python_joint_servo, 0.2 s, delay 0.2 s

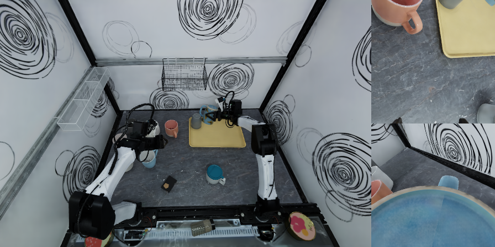R joints 4 138 103 5 -56 1, 585 -116 133, 42 87 -27, 76 -50 -42, 85. L joints -12 71 56 -36 22 -18, 316 178 196, 51 -49 -71, -17 -86 47, 44. Camera -131 69 875, 65 -2 -76, -3 -100 0
right.servo_j([0.074, 2.405, 1.801, 0.091, -0.976, 0.016])
right.gripper.move(0.085)
left.servo_j([-0.207, 1.242, 0.981, -0.620, 0.376, -0.311])
left.gripper.move(0.044)

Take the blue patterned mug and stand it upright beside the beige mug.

right.servo_j([0.098, 2.286, 1.690, 0.333, -0.995, 0.329])
right.gripper.move(0.044)
left.servo_j([-0.196, 1.163, 0.860, -0.343, 0.496, -0.466])
